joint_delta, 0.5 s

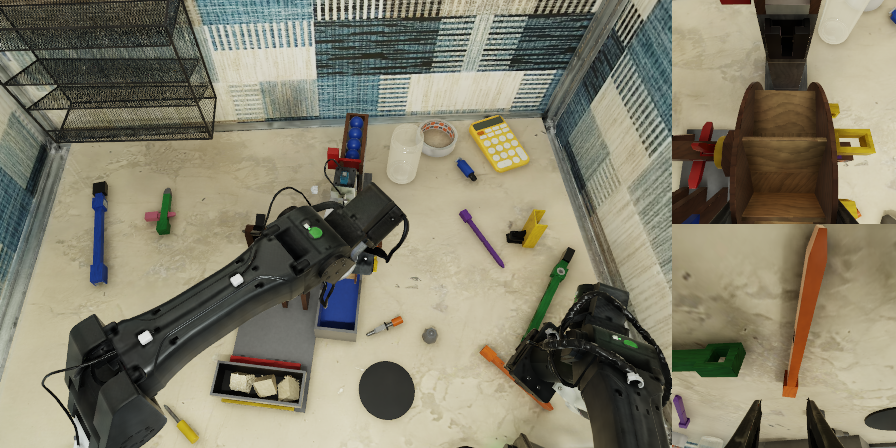R joints -25 61 34 -53 -14 110, 177 -343 58, 24 15 -96, -70 71 -7, 32. L joints -54 122 117 -60 -22 -39, 353 -66 165, 52 -8 -85, -17 -99 -1, 58. Camera 19 -46 827, 49 -2 -87, -5 -100 -1

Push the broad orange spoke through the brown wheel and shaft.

R482513513472492516501 L500500500500500500459
